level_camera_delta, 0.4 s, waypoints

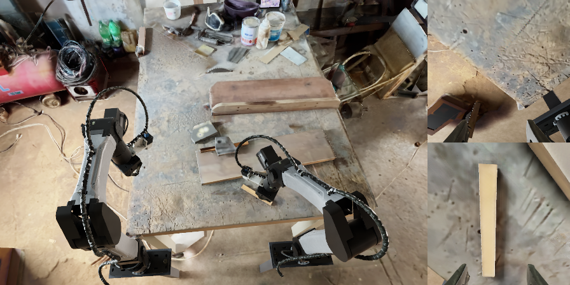R 184 925 317, -9 99 5, 53 1 85, 54. L -294 782 352, 0 100 -1, 75 0 -66, 54. Camera 975, -1 87 50, 100 1 0

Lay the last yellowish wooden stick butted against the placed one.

R487503497496502489499 L500500500500500500501
